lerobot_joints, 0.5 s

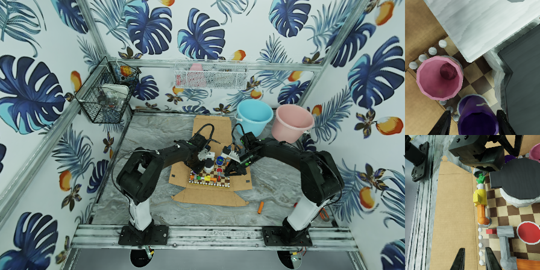R joints 24 101 66 -46 -48 -46, 255 -56 113, -23 73 -64, 89 -11 -44, 23. L joints -27 104 67 -37 2 8, 312 91 56, 19 -17 -97, -65 -76 0, 50. Camera -135 84 854, 64 -2 -76, 0 -100 3
{"right_j1.pos": 23.9, "right_j2.pos": 101.5, "right_j3.pos": 65.7, "right_j4.pos": -46.0, "right_j5.pos": -48.3, "right_j6.pos": -45.5, "right_grip.pos": 24, "left_j1.pos": -27.5, "left_j2.pos": 103.8, "left_j3.pos": 66.6, "left_j4.pos": -37.2, "left_j5.pos": 2.1, "left_j6.pos": 7.6, "left_grip.pos": 53}

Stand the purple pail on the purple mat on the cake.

{"right_j1.pos": 26.1, "right_j2.pos": 103.2, "right_j3.pos": 67.0, "right_j4.pos": -43.3, "right_j5.pos": -47.9, "right_j6.pos": -42.0, "right_grip.pos": 24, "left_j1.pos": -27.2, "left_j2.pos": 91.2, "left_j3.pos": 66.3, "left_j4.pos": -45.6, "left_j5.pos": 2.5, "left_j6.pos": 8.6, "left_grip.pos": 48}
